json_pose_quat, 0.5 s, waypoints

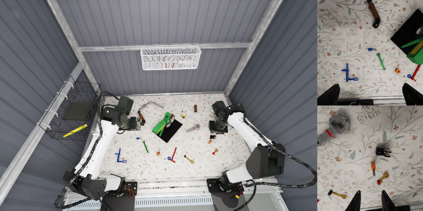R 274 -281 137, 9 -2 -100, -20 -98 0, 31. L 267 230 255, 35 -3 -94, 0 -100 4, 93. Camera -118 74 898, 64 -1 -77, -3 -100 -1
{"right": {"position": [0.274, -0.281, 0.137], "rotation": [0.007, 0.994, -0.101, 0.045], "gripper": 0.031}, "left": {"position": [0.267, 0.230, 0.255], "rotation": [0.018, 0.984, 0.003, 0.179], "gripper": 0.093}}

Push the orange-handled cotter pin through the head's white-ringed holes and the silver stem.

{"right": {"position": [0.263, -0.285, 0.108], "rotation": [0.002, 0.993, -0.117, 0.013], "gripper": 0.030}}
